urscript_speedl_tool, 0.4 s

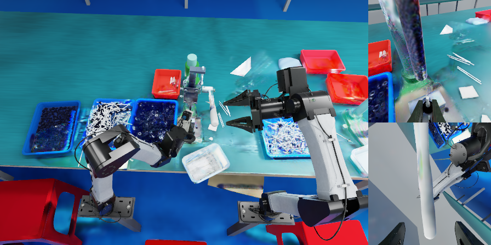R 137 540 361, -95 30 4, 23 81 -53, 61. L 32 827 510, 39 27 88, 91 4 -41, 13. Camera 904, 1 85 52, 100 -1 0

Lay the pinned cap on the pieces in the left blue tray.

speedl(in_tool([0.001, 0.003, 0.000, 0.00, -0.02, 0.02]), a=5) # right
rq_move(88) # right
speedl(in_tool([0.006, -0.066, -0.110, -0.04, -0.05, 0.00]), a=5) # left
rq_move(255) # left
